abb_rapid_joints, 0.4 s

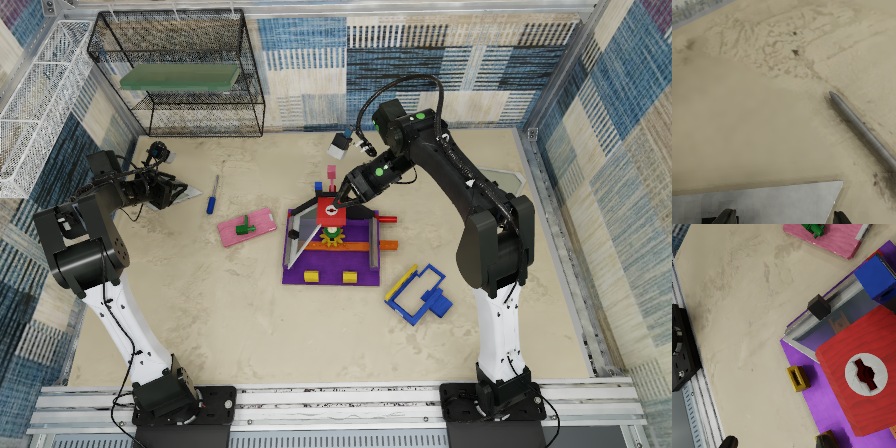R joints 22 124 118 -74 -49 -20, 369 -16 198, -19 74 -65, 65 -40 -64, 35. L joints 24 129 88 -13 43 46, 529 413 57, 66 -44 -61, -58 -81 -4, 41. Camera -102 -11 898, 51 1 -86, -1 -100 -2
T_ROB_R: MoveAbsJ [22.5,123.8,118.2,-74.3,-48.6,-20.1], vmax, fine, tool0;
T_ROB_R: g_MoveTo 34.8;
T_ROB_L: MoveAbsJ [23.6,128.8,88.5,-13.4,42.6,46.4], vmax, fine, tool0;
T_ROB_L: g_MoveTo 41.4;

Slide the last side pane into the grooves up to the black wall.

T_ROB_R: g_MoveTo 35.5;
T_ROB_L: MoveAbsJ [26.5,130.3,90.1,-10.7,45.9,42.8], vmax, fine, tool0;
T_ROB_L: g_MoveTo 41.9;
